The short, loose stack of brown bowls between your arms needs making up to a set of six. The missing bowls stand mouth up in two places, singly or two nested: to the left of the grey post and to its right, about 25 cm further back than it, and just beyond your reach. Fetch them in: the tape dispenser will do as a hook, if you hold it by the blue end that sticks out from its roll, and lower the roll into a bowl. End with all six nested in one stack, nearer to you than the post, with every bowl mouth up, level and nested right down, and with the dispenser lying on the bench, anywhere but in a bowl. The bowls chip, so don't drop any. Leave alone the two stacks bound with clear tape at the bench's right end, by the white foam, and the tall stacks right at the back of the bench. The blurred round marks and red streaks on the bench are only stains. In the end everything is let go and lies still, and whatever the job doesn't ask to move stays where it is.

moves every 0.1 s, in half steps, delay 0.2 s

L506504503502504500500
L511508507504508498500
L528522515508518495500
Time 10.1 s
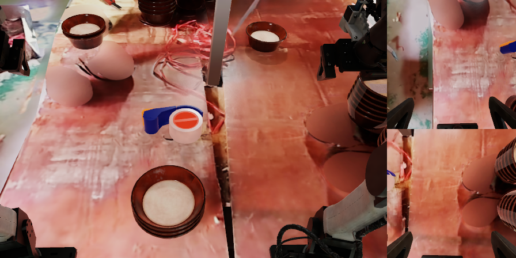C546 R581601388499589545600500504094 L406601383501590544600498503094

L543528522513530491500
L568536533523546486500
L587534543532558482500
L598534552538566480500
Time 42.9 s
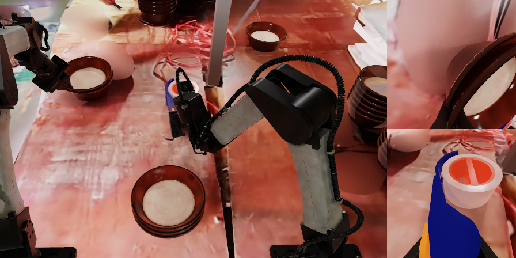C546 R496663421476551583596499528050 L408661442528590534559456568006

R616374476510508533490 L510350441514512501494
R647404464508510537490 L514330446524514499494
R653422460508510541490 L517312456534516496494
R644422459511506545490 L529310455540518494494
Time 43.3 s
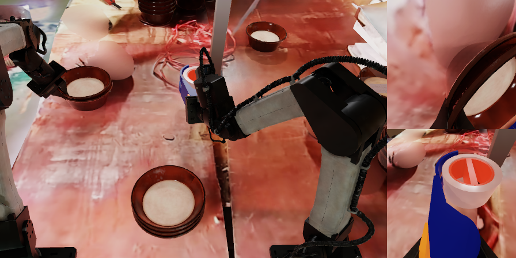C546 R513647419476548585597511522050 L409657429527594522563466570006

R633412460515504549490 L541316449539522492494
R616402478519502550490 L562338435537528490494
R602404491519500550490 L579354425533532486494
R575416524518496554490 L596370415531536485495
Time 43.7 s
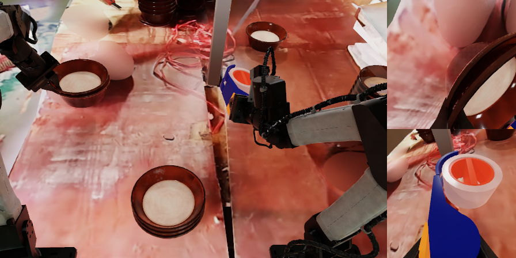C546 R544639415478542588594533508050 L411641417526594524569465563006

R555426548516496557490 L613376412530542483495
R525424588518496560490 L623380409532544481495
R505402626527498562490 L623382407532544479495
R498376653537500562490 L621386405532544477495
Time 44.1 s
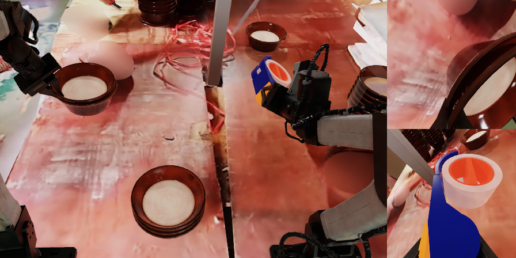C546 R558639420477541588584554497050 L422635403529594519578466552006

R503362661543506564490 L618390403530542475495
R511358664543510566490 L618394401525542473494
R515364663539512566490 L618398399523540473495
R517368663537514566490 L618410397521540472495
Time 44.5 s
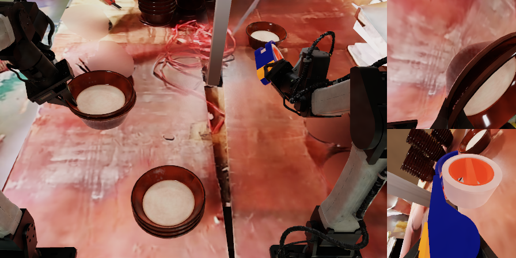C546 R560632446473529592563578494050 L436628387532593516587464535006

R519372659535514567490 L615420393517538472495
R522378653531516565490 L607436394513532472495
R526384648529516563490 L604448400509526473495
R530406636524518556490 L595464409507518475495
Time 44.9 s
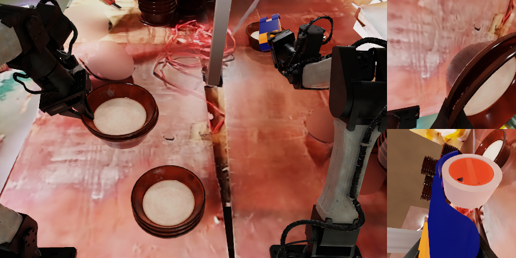C546 R562623474475513596533594496050 L450624371536593509592463514006

R531434625517518550490 L588472418508514477495
R527476608508516537490 L579478433508508477495
R522508598503512528490 L577480450512506477495
R516528577500510516490 L573476468513502472495
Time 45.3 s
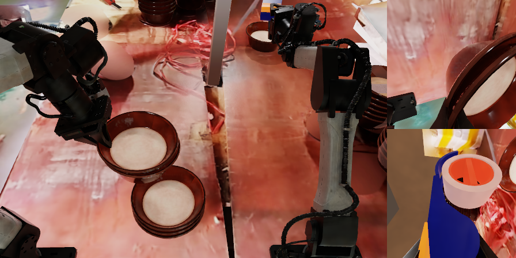C546 R565615497480499598507600502050 L461628353534594497594466503006

R512532561499506508490 L572472476515500470495
R510520541500506502490 L567464485515498468495
R509498531506504499490 L563458489515500468495
R508476517510504497490 L558452498515498466495
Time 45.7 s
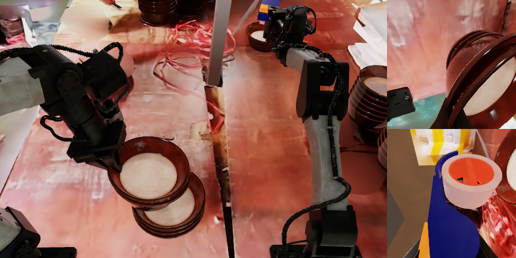C546 R567627509482504598498600495050 L466634345530595493595470500006

R507460511514504497490 L553448502515498466495
R507454505514504497490 L545446509515498466495
R506450503516504496490 L543444511515498466495
R506452501515504494490 L541444512515498466495
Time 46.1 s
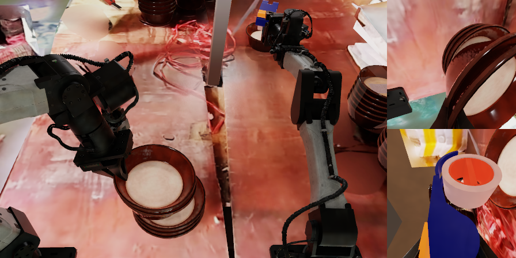C546 R567631511482506598497600493050 L469635343530595493595470499006

R508454499515504494490 L541444510515498466495
R506452499515504494490 L541444510515500466495
R506452499515504494490 L541442510515500466495
R506454499515504494490 L539444510513500468495
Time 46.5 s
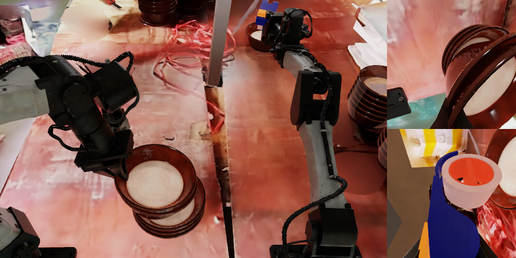C546 R567630511483507598497600493050 L469635344530595494595470500006

R504454500515502494490 L535454508509502473495
R502454500516502496490 L531466507506502479495
R502460498514500497490 L525474505504502485495
R502470498510500497490 L519478506503502490495
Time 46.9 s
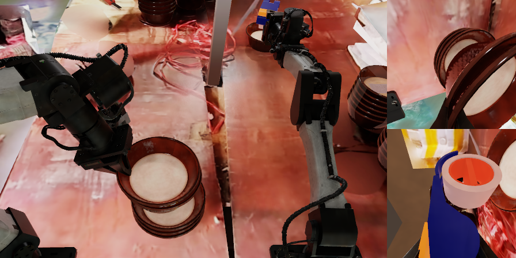C546 R567628511484504599498600495050 L471631344539592498592461499006

R500484498 L511482505503502494495
R500492498 L505490506
R500494498
R500494498 L498504502
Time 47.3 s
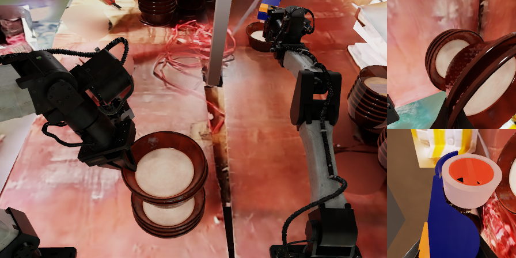C546 R568625511484500599500600500050 L474628345543590499590457498006

R500496498 L498504500
R500496498 L498504500
R500496498 L498504500
R500496498 L498502500
R498496498 L498504500
R498496498 L498502502
R498496498 L498502500
R498496498 L498502500
R498492498
R498488498
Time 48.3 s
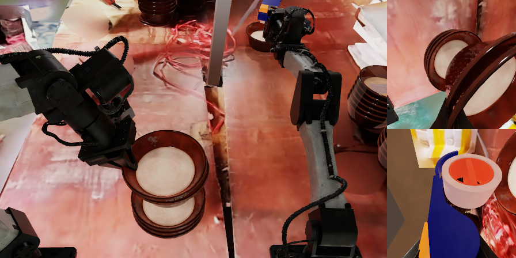C546 R568627511484501599500600499050 L474628345543590499590457498006

R498488498
R498486498
R498488500
R498492500
R498496500
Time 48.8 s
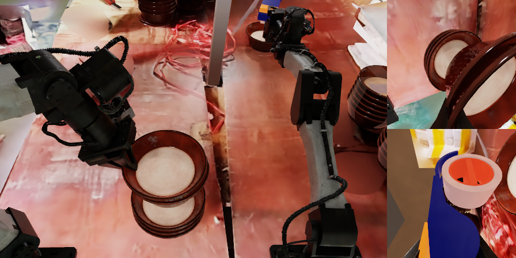C546 R568626511484500599500600499050 L474628345543590499590457498006

hold
R500506502 L498504500
R502514502 L498508500
R504538504498502500490 L500514500
R509562507 L500520498
R511594507496504500490 L502532498498502502495
R511628509494504501490 L504544496
R511658509490504501490 L503556494496504504495
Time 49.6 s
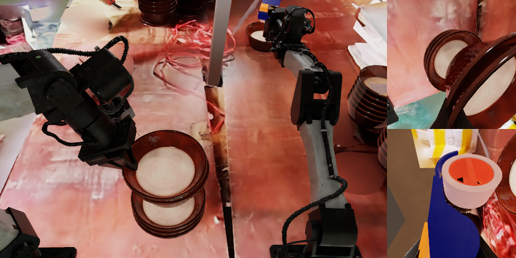C546 R568625511484499599500600501050 L474628345544590500590456497006

R511678509486504501490 L505562493496504504495
R511682509484504502490 L506562495
R511678507482504502490 L506562497
R510654499482504502490 L506560499
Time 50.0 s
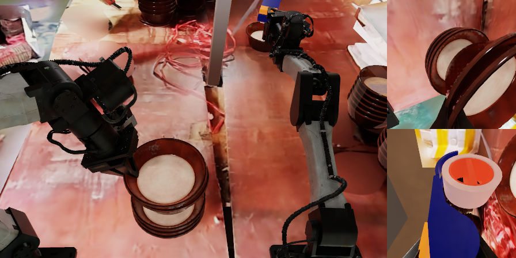C546 R568630512484497599500600503050 L474635344542591498591458497006

R509628491484504502490 L504556500
R509608471486504501490 L504552500
R507578453488504501490 L504548500
R505530433 L502544500
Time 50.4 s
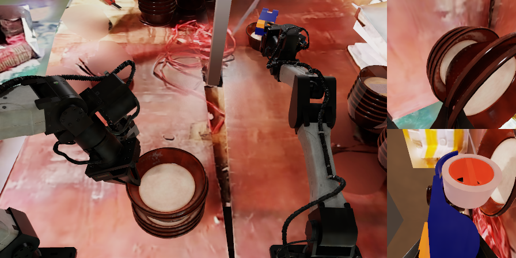C546 R568646510485504599500600495050 L475641344542591498590458496006

R502522421492502501490 L502542500
R500524409492502501490 L500540498
R498526404494500501490 L498538498
R497526398494500501490 L498536496
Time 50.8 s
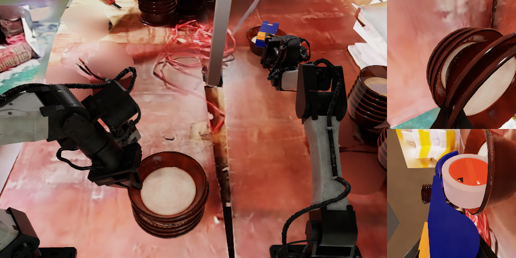C546 R568646496485507599500600493050 L475645344543590498590457495006

R495526398 L498532496
R493526396494500501490 L498530496496500504495
R493526396494500501490 L496528496497502506495
R491524396492500501490 L495528494497500506495
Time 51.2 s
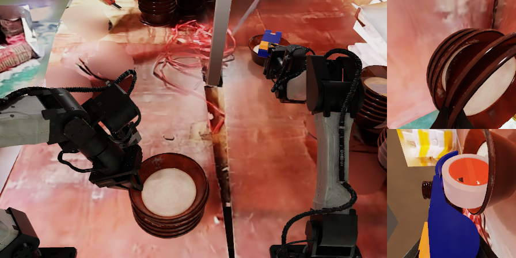C546 R568646479485509598500600491050 L476645344544590499590456495006

R489524397492498501490 L495528494497500506495
R489526397492498501490 L495526494496500504495
R489526397492498501490 L494524497496500504495
R487526395492498501490 L494516499
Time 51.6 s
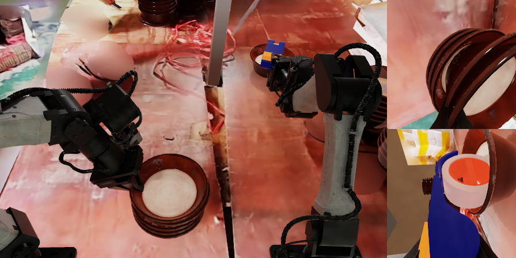C546 R567645464485512598500599488050 L476647344543590498590457495006

R487524395492498501490 L498508500
R489526397492498501490 L498506500
R487526399492498501490 L496506500
R485526413492498501490 L496506498
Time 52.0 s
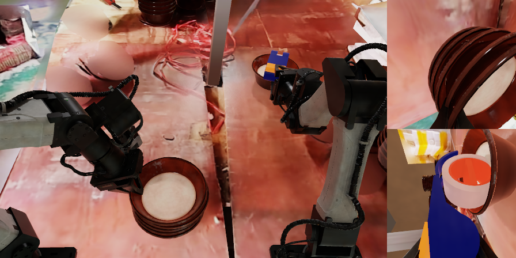C546 R567644447485514598500599486050 L475648344542591498590458495006

R486528425492498501490 L498506498
R487528449492498501490 L498506498
R486530461492498501490 L496504498
R488528479492498501490 L496504498
